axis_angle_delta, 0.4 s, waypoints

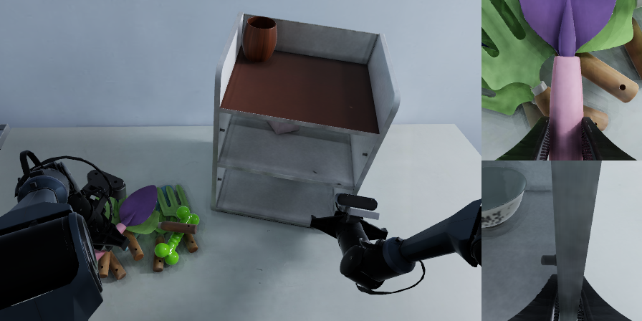R 364 -161 68, 87 -24 -43, -26 -97 1, 11. L 296 371 84, 16 -13 -98, -50 -87 3, 24. Camera -111 182 728, 70 -12 -71, -9 -99 8

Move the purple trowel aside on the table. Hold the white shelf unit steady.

right position: 0.0 0.1 0.1; rotation: 0.10 -0.16 0.98 0.4; gripper: 0.0
left position: 0.1 0.4 6.3; rotation: 0.72 -0.36 -0.59 1.1; gripper: 0.0
